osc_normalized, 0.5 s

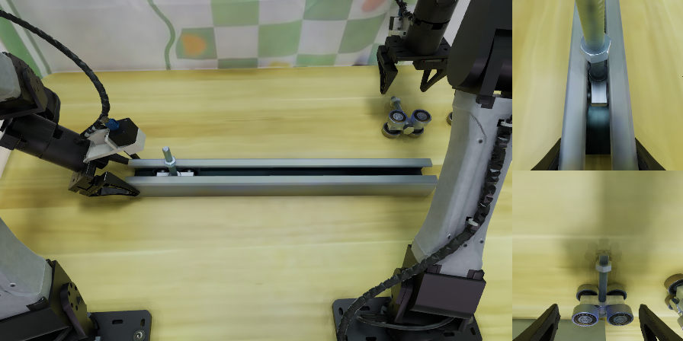R 403 -319 73, -10 -2 -100, 2 -100 2, 75. L 252 178 25, -3 -71 -71, -100 4 1, 55. Camera -87 -3 554, 54 -4 -84, -5 -100 2

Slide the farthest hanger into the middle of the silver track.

[0.075, -0.033, -0.170, 0.017, 0.070, -0.021, -0.25, 0.000, 0.000, 0.000, 0.000, 0.000, 0.000, 0.71]
